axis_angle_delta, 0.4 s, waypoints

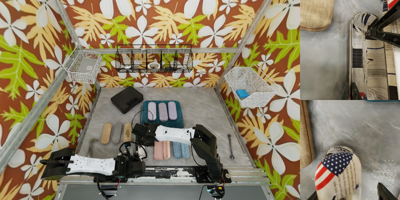R 184 118 47, 14 26 -96, 5 -97 -25, 74. L 114 166 22, 63 -16 -76, 10 -95 29, 4. Camera -117 63 864, 64 1 -77, 0 -100 -1

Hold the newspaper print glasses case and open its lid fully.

right position: 0.3 -2.6 1.4; rotation: -0.48 -0.11 -0.87 0.4; gripper: 4.9
left position: 0.0 -0.1 0.2; rotation: 0.79 -0.05 -0.61 0.8; gripper: 0.0
